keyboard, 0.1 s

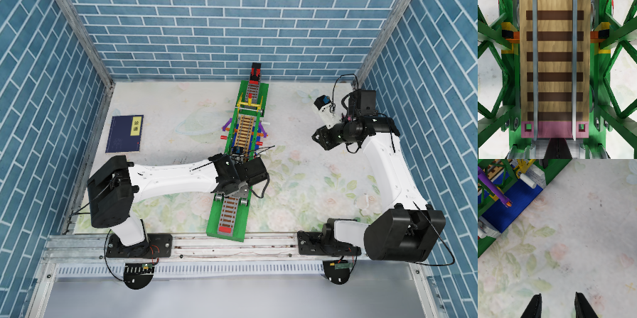R 272 679 475, -30 82 49, 86 1 51, 30. L 2 778 342, 6 92 38, 98 1 -17, 0. Camera 890, 2 87 49, 100 -2 0

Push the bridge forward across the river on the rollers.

L> d1 w4
